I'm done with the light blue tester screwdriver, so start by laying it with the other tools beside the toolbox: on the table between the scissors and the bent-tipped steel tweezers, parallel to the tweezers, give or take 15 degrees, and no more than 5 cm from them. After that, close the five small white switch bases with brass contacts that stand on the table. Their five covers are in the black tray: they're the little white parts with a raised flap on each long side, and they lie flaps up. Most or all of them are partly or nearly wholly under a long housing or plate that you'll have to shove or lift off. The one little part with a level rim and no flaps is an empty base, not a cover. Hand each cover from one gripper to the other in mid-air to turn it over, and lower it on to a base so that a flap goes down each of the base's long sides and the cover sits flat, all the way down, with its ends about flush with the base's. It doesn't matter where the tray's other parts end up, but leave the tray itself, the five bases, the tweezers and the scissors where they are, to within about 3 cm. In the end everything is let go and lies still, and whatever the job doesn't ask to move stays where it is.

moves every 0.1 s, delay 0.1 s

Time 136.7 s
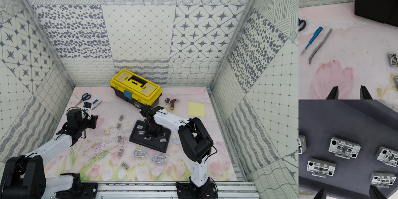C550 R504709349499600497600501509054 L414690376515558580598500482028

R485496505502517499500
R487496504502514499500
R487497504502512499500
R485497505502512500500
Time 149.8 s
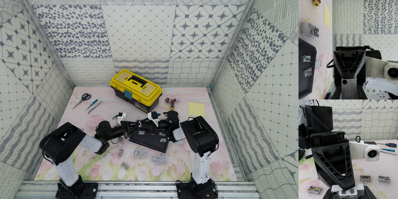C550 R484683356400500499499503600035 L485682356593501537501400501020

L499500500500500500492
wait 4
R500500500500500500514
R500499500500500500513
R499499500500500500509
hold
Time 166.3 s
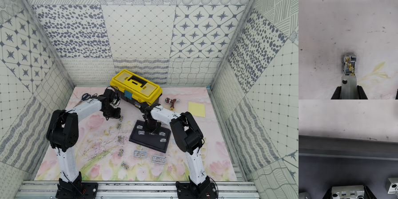C550 R503717360500600498598499478035 L446708385525595520595479478019

L500497501
hold
hold
hold
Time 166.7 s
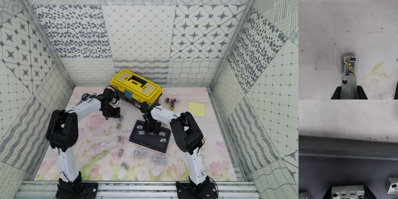C550 R503717360500600498598499478035 L446707386526594521595478477020

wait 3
L503503504501501501490
L506506506501502501490
L507508508501503501490
L506514507
L506520504499502501490
L506525502498502501490
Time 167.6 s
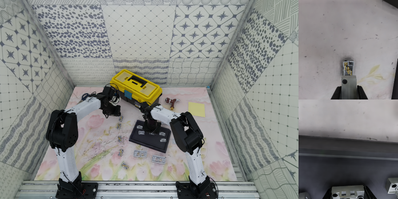C550 R503717360500600498598499478035 L447705388527593524595479476020

L506525501498502501490
L505525500498502501490
L505525498497502501490
L505526497497502501490
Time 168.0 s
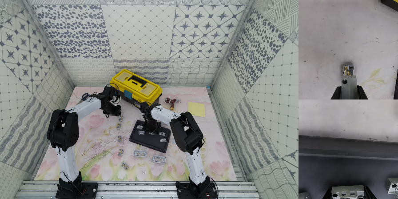C550 R503717360500600498598499478035 L447706390528593525594479475020

L504528495496501501490
L504527494496501501490
L504527493495501502490
L503526493495501502490
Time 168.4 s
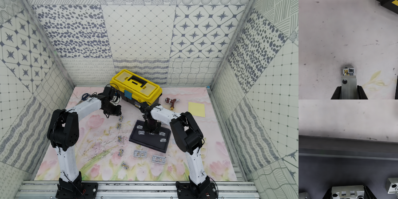C550 R503717360500600498598499478035 L447706390528592526594479474020

L503526493495501502490
L503525493495501502490
L503525493495501502490
L502522493495501501490
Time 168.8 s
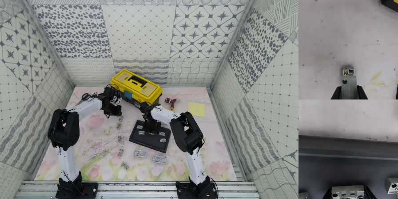C550 R503717360500600498598499478035 L448709390528593524594479474020

L501513496497501501490
L500504500
hold
hold
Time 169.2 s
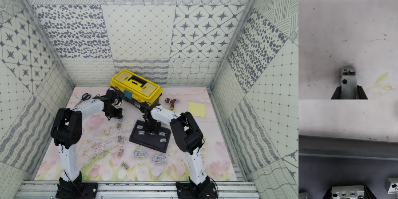C550 R503717360500600498598499478035 L448713388527594521594479474020

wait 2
L500500500
L499502500
L499503500
L499504500
L499505499
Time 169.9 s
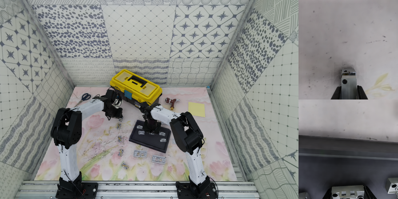C550 R503717360500600498598499478035 L448713389527594522594479473020

L499506498
L500506498
L501507498
L502507499
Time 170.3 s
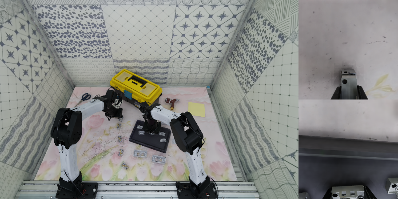C550 R503717360500600498598499478035 L449713389527594522594479473020

L502507498
L500507500502499504490
L497507503505498507490
L497507502507498510490
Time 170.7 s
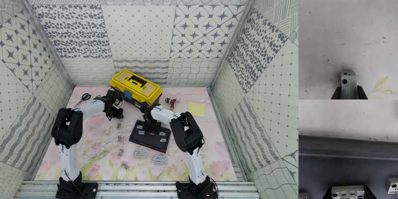C550 R503717360500600498598499478035 L450714389526594523594481472020

L496507502509497512490
L496508501510497513490
L496509500510497514490
L496511499507497510490
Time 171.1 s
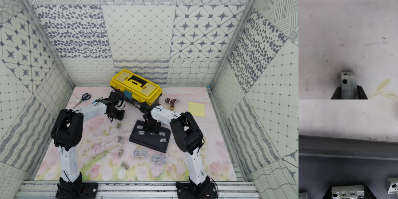C550 R503717360500600498598499478035 L450714389518593531595491470020

L496512498504496507490
L495512498502496503490
L495512498500496502490
L495512498499497502490
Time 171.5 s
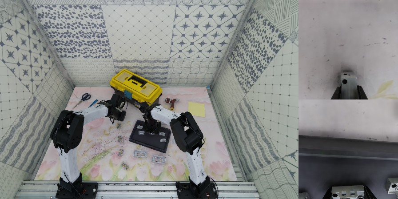C550 R503717360500600498598499478035 L450714389513592536595499470020

L495512498499497502490
L495512498499497502490
L495512498499497502490
L495512498499497501490
L495512498499497501490
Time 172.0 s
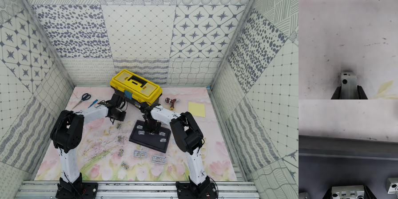C550 R503717360500600498598499478035 L450714389513592537595499470020

L495512498499497501490
L495511498498497501490
L495512498498497501490
L495512498498497501490
L495511498498497501490
L495508498498497501490
L495505498498497501490
L495501498498497501490
L495498498498497501490
L495495498498497501490
L495491497498497502490
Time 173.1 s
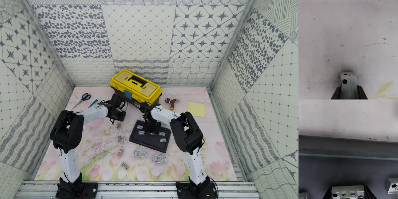C550 R503717360500600498598499478035 L450714389513592537595499470020

L495489497498497502490
L495487496498498502490
L497487498
L498485501
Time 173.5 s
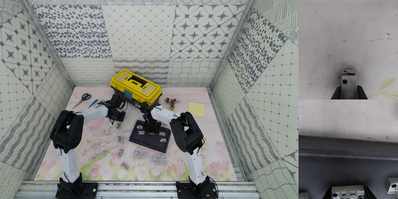C550 R503717360500600498598499478035 L449715387511593535596500471020

L499485503
L500485504502498499490
L500485504503498499490
L500484504503498499490
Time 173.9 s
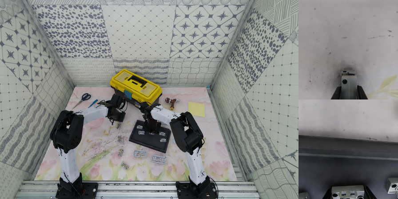C550 R503717360500600498598499478035 L449715387510594534596500472019

L500485504503499499490
L500486504
L500488503
L500493502
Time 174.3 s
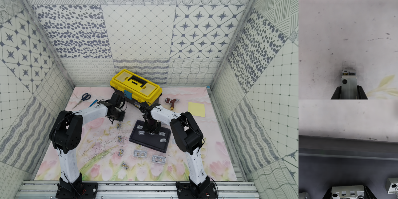C550 R503717360500600498598499478035 L449712387510593536596500472019

L500498501
hold
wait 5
L501499497498499505490
L501497494497499509490
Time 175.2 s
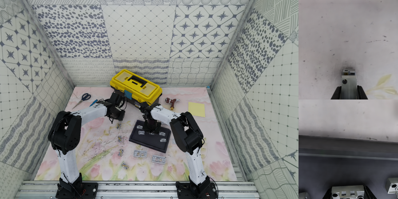C550 R503717360500600498598499478035 L449710388510593536596500473020

L502497490495499513490
L501502486493499515490
L497507483491498516490
L495511481490498518490
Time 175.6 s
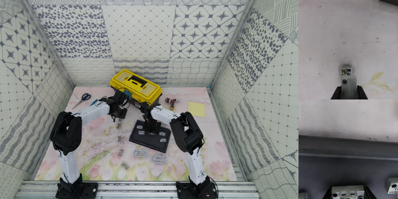C550 R503717360500600498598499478035 L452705387502593537596509473020

L493514483491498514490
L492514487493498510490
L491514490494498507490
L493514494495499505490
